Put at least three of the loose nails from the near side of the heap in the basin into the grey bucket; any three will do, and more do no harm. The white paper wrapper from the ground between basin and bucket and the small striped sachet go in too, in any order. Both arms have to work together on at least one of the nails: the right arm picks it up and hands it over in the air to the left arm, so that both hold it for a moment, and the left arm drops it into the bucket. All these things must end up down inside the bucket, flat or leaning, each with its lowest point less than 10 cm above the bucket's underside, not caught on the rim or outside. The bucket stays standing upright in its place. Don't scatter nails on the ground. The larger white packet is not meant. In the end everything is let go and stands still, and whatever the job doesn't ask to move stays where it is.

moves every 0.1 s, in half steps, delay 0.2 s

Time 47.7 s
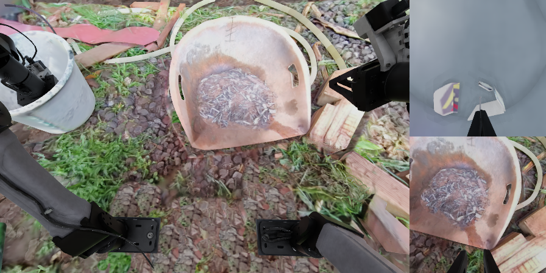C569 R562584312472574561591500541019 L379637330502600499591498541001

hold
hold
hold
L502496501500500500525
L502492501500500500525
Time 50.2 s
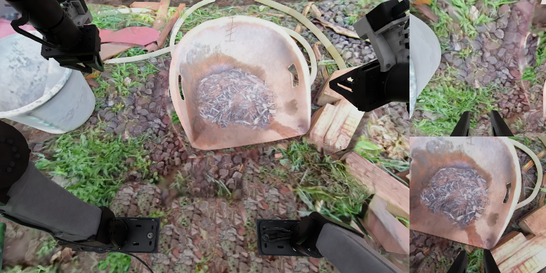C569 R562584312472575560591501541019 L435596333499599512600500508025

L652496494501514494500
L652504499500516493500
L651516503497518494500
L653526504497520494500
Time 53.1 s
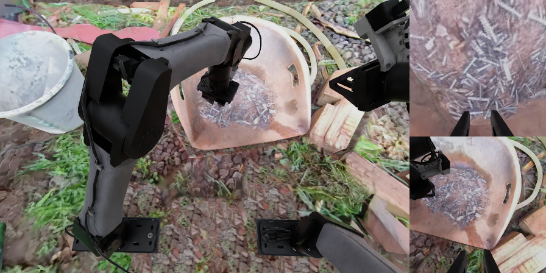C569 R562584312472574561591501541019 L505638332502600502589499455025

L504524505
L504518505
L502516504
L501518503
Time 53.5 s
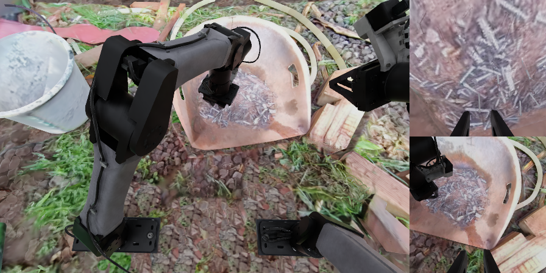C569 R562584312472574561591501541019 L505641333502600502589499455025

L498522499
L498524496
L496520495
L496516495
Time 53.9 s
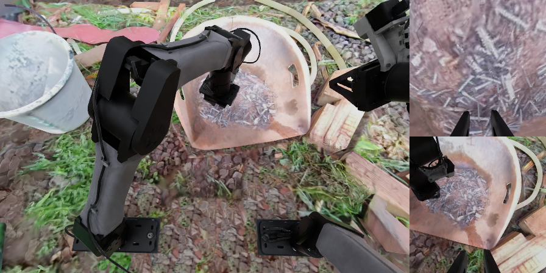C569 R562584312472574561591501541019 L506643333503600502589499455025

L494516494
L495516492
L495516492
L495516492
L495516492
L494516494
L494516494
L495516492
L495516492
L494516494
L494516494
L494516494499500502475
L495516492499500502475
L492516493498500503491
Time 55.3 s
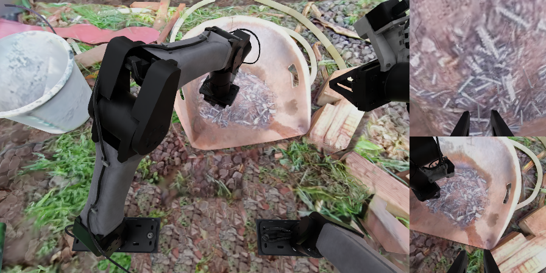C569 R562584312472574561591501541019 L506643333504600502589497455005

L487512495
L487512495
L487512495
L487512495
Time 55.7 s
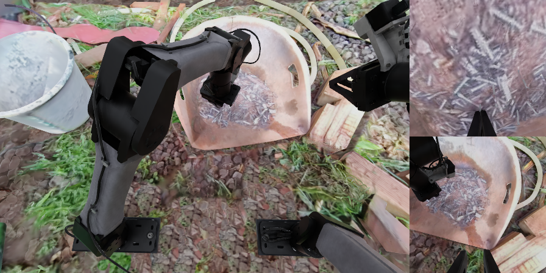C569 R562584312472574561591501541019 L507643333505600502589497455001

L487512495
L487494495
L485476494
L486444492
L486414492
L487414495
L489424498
L489440496
L489446496
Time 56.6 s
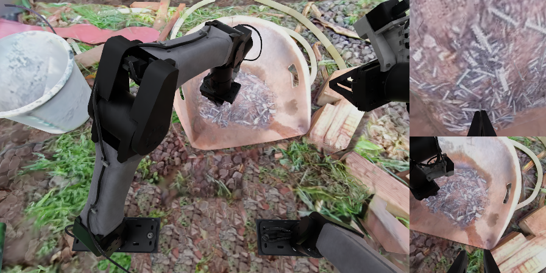C569 R562584312472574561591501541019 L506639333503600500589497455001

L491446499
L492444502506500501499
L495448504507500500499
L499454506508500498499
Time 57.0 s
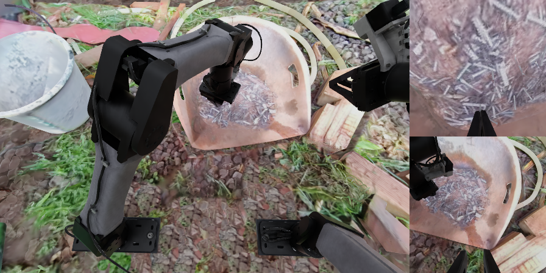C569 R562584312472574561591501541019 L505638331502600498589498455001

L497474505
L496496502
L495510501
L496512502
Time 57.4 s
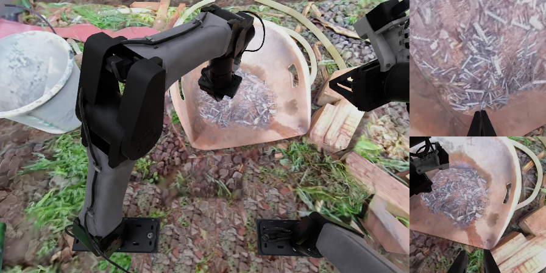C569 R562584312472574561591501541019 L506631332504600502589498455001

L497510501
L499510502
L500510500
L500510500
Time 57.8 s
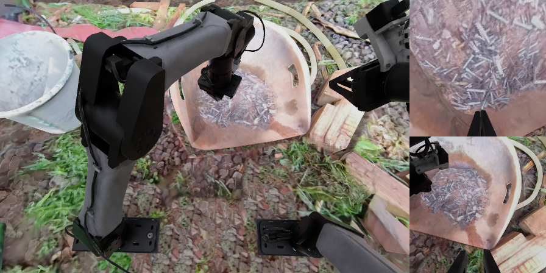C569 R562584312472574561591501541019 L505631332503600503589498455001

L500510500
L500510500
L500510500
L486486501500498500499
L470460499503496499499
L448416497506494497499
L423374496509492496499
L398342496513490494499
L388338492513490494499
L372366485510492494499
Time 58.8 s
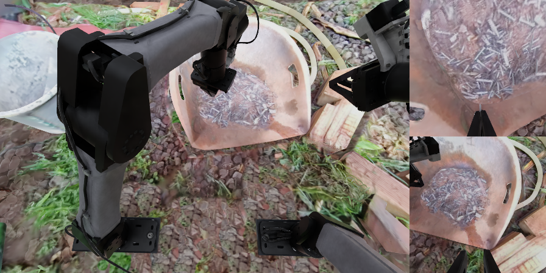C569 R562584312472574561591501541019 L495615334506599508591498459001

L361394480506494497499
L348422478503496502499
L345438476500498507499
L346454474499500509499
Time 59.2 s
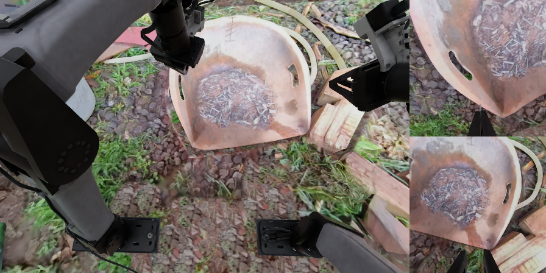C569 R562584312472574561591501541019 L476599335507599515593499464001

L343462475500502512499
L340470475502502513499
L339474477503502511499
L341478478503502511499
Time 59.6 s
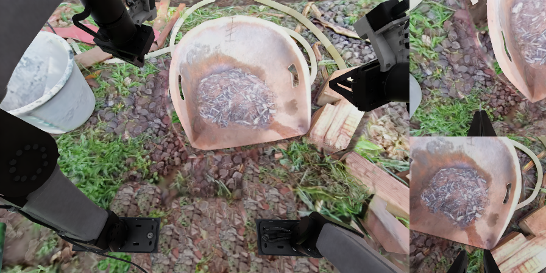C569 R562584312472574561591501541019 L450594334501599516595504469001

L343480479503504511499
L344480480503504511499
L348476482506506510499
L347474488507506511499
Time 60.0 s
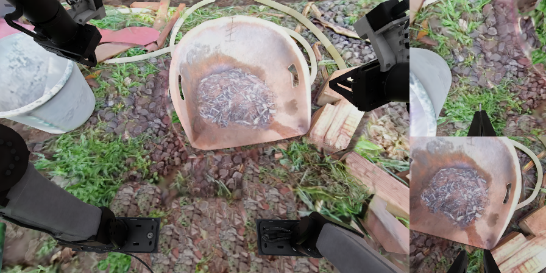C569 R562584312472574561591501541019 L422593332496599516596508473001

L347476496507506511499
L347490500504506509499
L348502498501504510499
L369528497495504504499
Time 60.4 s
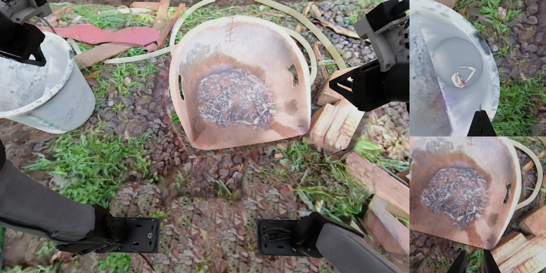C569 R562584312472574561591501541019 L392589331488597520596517476001

L391546496489506498499
L433580500479506488499
L463606499473506479499
L491624495469506474499
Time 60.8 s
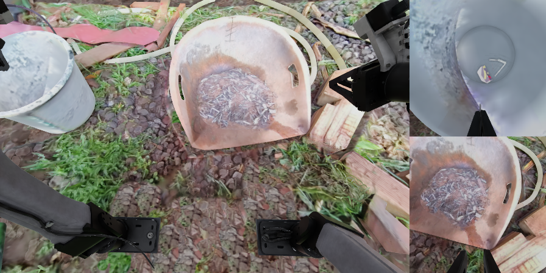C569 R562584312472574561591501541019 L375595330487598516596517476001

L505628491468504472499
L505620491479502481499
L504614493491500488499
L503608495499498495499
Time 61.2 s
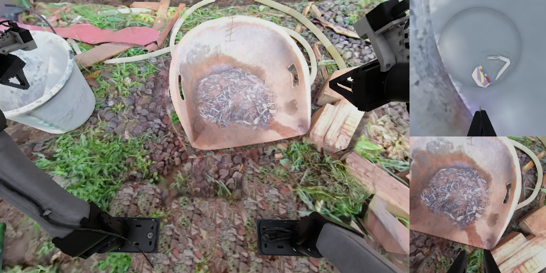C569 R562584312472574561591501541019 L374616330499600499596501472001

L496606507505498499499
L487576518512498503499
L485558521512498503499
L489536519511498502499
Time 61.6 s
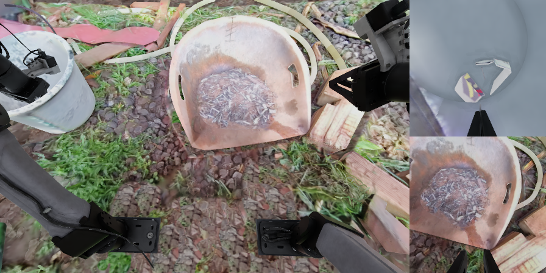C569 R562584312472574561591501541019 L376632327502600494596496472001

L492524514507498500499
L497520505
L501520503
L503520499
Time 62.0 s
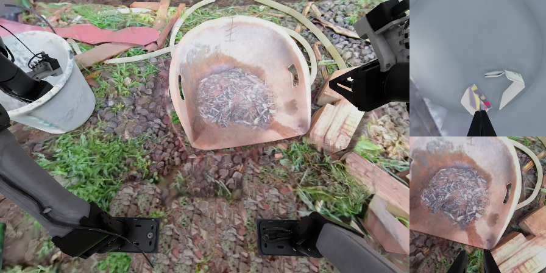C569 R562584312472574561591501541019 L374634329499600498596500472001

L501520498
L504518498
L503512499
L504506500
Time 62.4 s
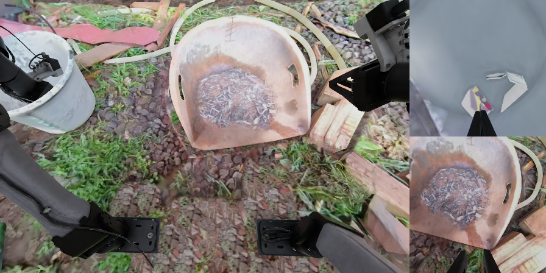C569 R562584312472574561591501541019 L374636329500600497596499472001

L505500503
L505500503
hold
hold
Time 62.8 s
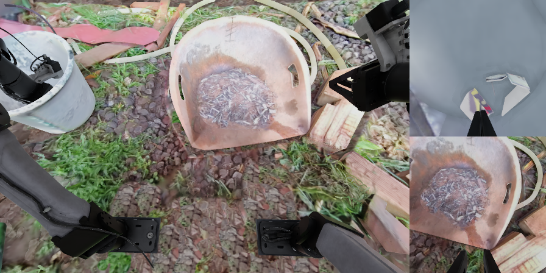C569 R562584312472574561591501541019 L374637329501600498596498472001

hold
hold
hold
L498496499500500500524
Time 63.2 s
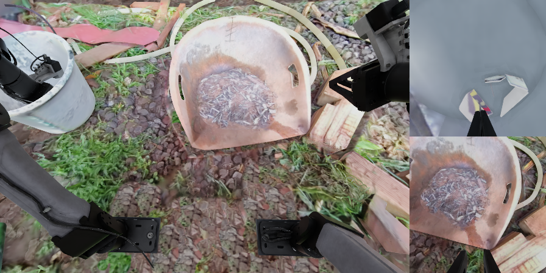C569 R562584312472574561591501541019 L374637329502600498596498472001

L500492500500500500524
L500462500500500500517
L500432500
L498382499
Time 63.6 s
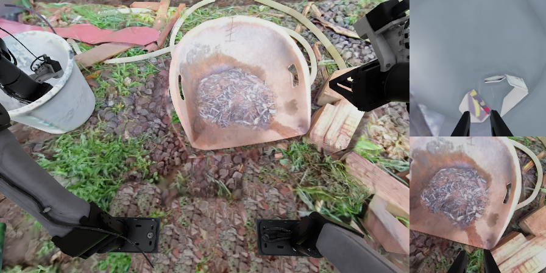C569 R562584312472574561591501541019 L374636329502600498596498472024

L502344497
L507322488509500508500
L514326476518500513500
L536346466522500518500
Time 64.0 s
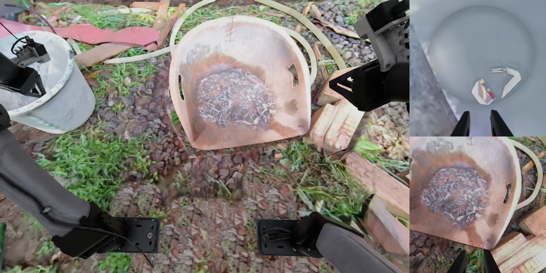C569 R562584312472574561591501541019 L371616333497600505596505472024

L543340474532500524500
L580366482527494518500
L604396497521488512500
L639442505512486503500
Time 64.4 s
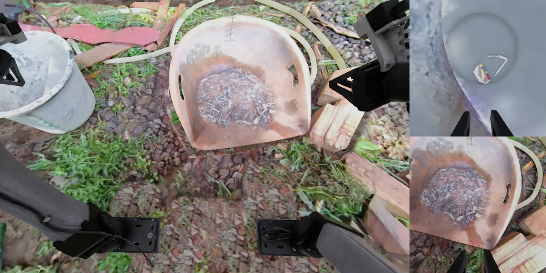C569 R562584312472574561591501541019 L377598327491599514596512474024

L652472499505482499500
L652480490504476498500
L648474490506474501500
L645470490508472502500
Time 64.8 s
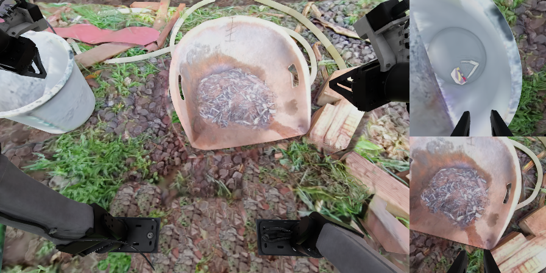C569 R562584312472574561591501541019 L403596327495599512597508476024

L644472488508470502500
L643476487508468502500
L642480484506468501500
L641482486507468500500
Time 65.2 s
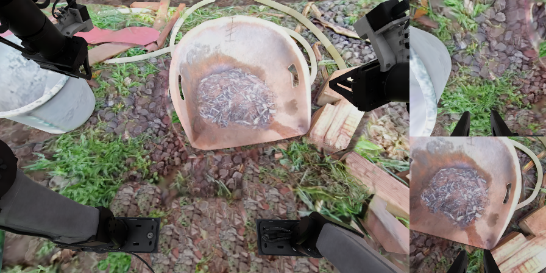C569 R562584312472574561591501541019 L433596326498599510598503483024

L640484483505466499500
L638490482504466498500
L638498482502464497500
L636514485502464497500
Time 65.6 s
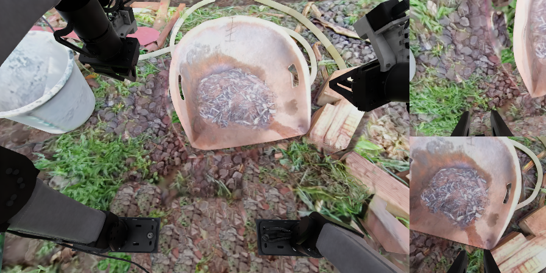C569 R562584312472574561591501541019 L456597324501599510599500490024

L640526492502462497500
L638540498505462499500
L639550505509462501500
L626570511512460503500
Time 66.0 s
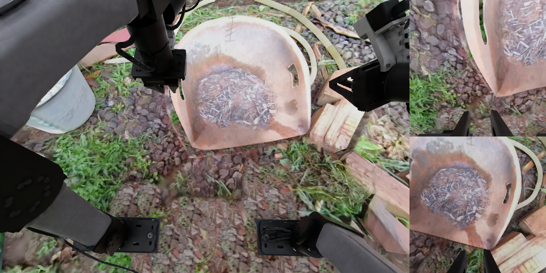C569 R562584312472574561591501541019 L479603319501600504600499501024

L611586517514458504500
L593596520516458505500
L578602521515460506500
L552598522515468506500
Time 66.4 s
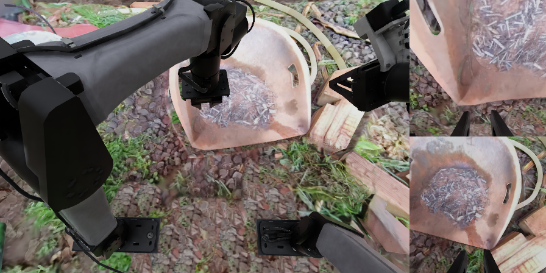C569 R562584312472574561591501541019 L500621317499600502598501518024

L532590524515478506500
L513566526516486505500
L506548529517492503500
L504524525517496503500
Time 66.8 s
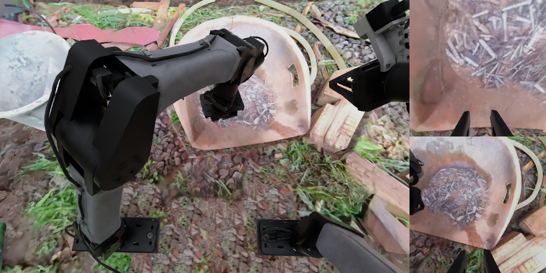C569 R562584312472574561591501541019 L505635317497600501596503527024

L501510522514496504500
L500500519513498505500
L497498517512498507500
L495498513509498508500
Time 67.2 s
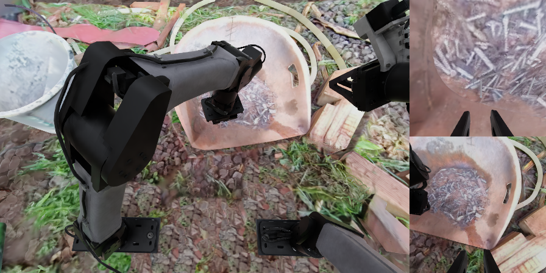C569 R562584312472574561591501541019 L506638318499600503596500529024

L495498513509498508500
L494500510509498508500
L498498508506500506500
L501498505
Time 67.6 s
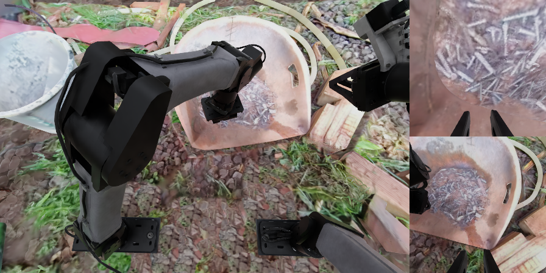C569 R562584312472574561591501541019 L505639319497600506595502530024

hold
L503496502
L504494500
L504492500
